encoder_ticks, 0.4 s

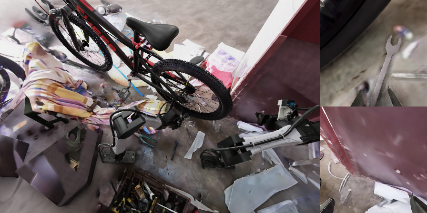R joints -74 66 78 -78 -52 -60, 185 -478 309, 83 -4 -56, -4 -100 1, 92. L joints -56 111 54 12 2 16, 261 -79 18, 38 -59 -71, -91 -37 -17, 28. Camera -156 38 916, 51 3 -86, 6 -100 0
1201,2800,2939,1163,1456,1363,92,1413,3312,2658,2181,2068,2225,28

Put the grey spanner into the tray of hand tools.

1201,2800,2939,1163,1456,1363,92,1416,3326,2646,2199,2076,2227,29
